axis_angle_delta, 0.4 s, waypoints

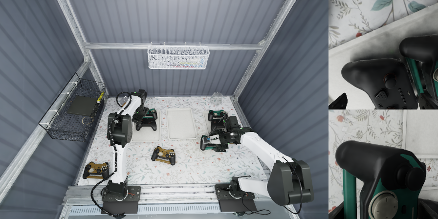R 255 -226 97, 27 35 -90, 96 3 29, 84. L 448 234 80, 8 6 -99, 92 -38 5, 87. Camera -118 78 867, 64 -1 -77, -2 -100 0

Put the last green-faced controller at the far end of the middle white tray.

right position: 13.8 7.9 1.0; rotation: 0.62 -0.76 -0.19 1.6; gripper: 4.3
left position: -0.8 6.1 2.1; rotation: 0.39 -0.15 -0.91 32.6
